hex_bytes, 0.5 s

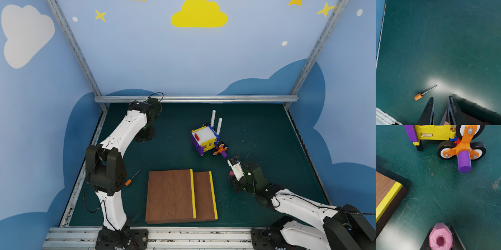R 194 841 375, -35 71 62, 87 -1 50, 20. L -223 734 505, -33 93 15, 89 26 38, 17. Camera 892, -1 78 63, 100 1 0

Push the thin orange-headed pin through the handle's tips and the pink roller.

800800800800800800FFF5EE5D29156F16D9C19D4B
